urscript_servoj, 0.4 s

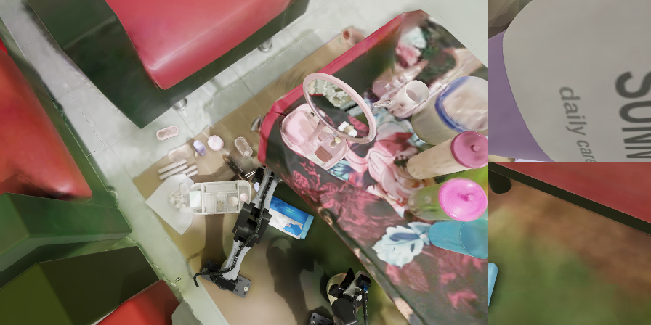R joints 48 43 42 -42 39 30, 229 -133 226, 85 1 -53, 1 -100 1, 0. L joints 1 137 112 -79 -8 -1, 402 258 25, -24 13 -96, -1 -99 -13, 58. Camera 214 249 1222, 20 9 -97, 42 -91 0
servoj([0.8374, 0.7551, 0.7397, -0.7270, 0.6791, 0.5187]) # right
rq_move(255) # right
servoj([0.0130, 2.3935, 1.9561, -1.3779, -0.1345, -0.0092]) # left
rq_move(96) # left

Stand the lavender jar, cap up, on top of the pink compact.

rq_move(254) # right
servoj([0.0140, 2.3829, 2.0018, -1.4366, -0.1358, -0.0087]) # left
rq_move(208) # left
